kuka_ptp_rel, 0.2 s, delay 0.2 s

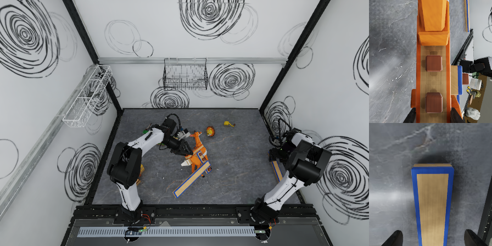R joints -35 111 76 -56 0 -32, 287 -500 31, -1 0 -100, -3 -100 0, 63. L joints -24 105 76 -50 54 -7, 273 32 140, -23 -79 -56, -28 -50 82, 32. Camera -126 65 886, 64 -1 -77, 0 -100 1

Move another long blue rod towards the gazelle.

R: PTP_REL {A1 -0.01, A2 0.12, A3 -0.18, A4 0.30, A5 0.00, A6 0.00}
R: GRIP(64.9)
L: GRIP(18.8)
